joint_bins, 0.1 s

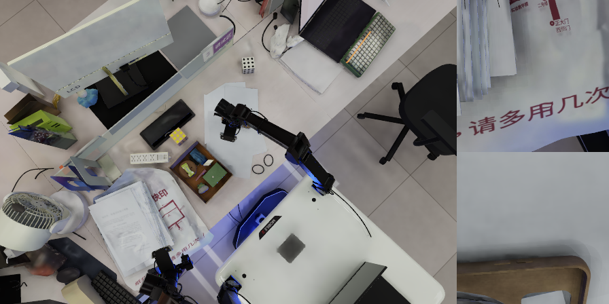R joints 9 135 122 -65 5 -110, 506 -235 57, 18 -5 -98, 86 49 13, 14. L joints 20 76 71 -69 15 43, 270 352 177, 31 -15 -94, -43 -90 0, 87. Camera 307 0 1279, 9 -10 -99, -73 -69 0

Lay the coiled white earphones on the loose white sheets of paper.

133 122 116 133 127 133 19 128 128 128 128 128 128 255
